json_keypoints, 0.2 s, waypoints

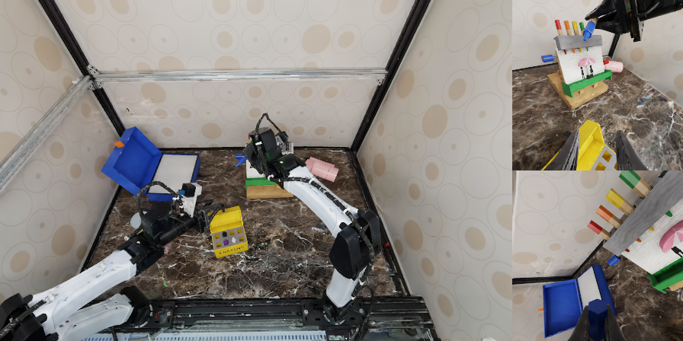R 447 -48 304, 79 30 -53, -32 -54 -78, 13. L 271 75 247, 68 -70 -22, -66 -72 23, 34. Camera -127 -55 897, 64 -1 -77, -1 -100 0
{"right": {"points": [352.3, -83.8, 367.7, 452.7, -39.1, 316.5, 442.1, -57.1, 290.8]}, "left": {"points": [189.1, 159.0, 273.1, 253.2, 55.9, 253.1, 289.0, 95.0, 240.5]}}

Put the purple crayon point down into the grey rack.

{"right": {"points": [367.3, -102.0, 366.7, 473.3, -65.9, 322.5, 469.4, -78.5, 307.4]}, "left": {"points": [183.2, 154.3, 270.5, 242.8, 56.4, 226.7, 275.6, 94.6, 216.1]}}
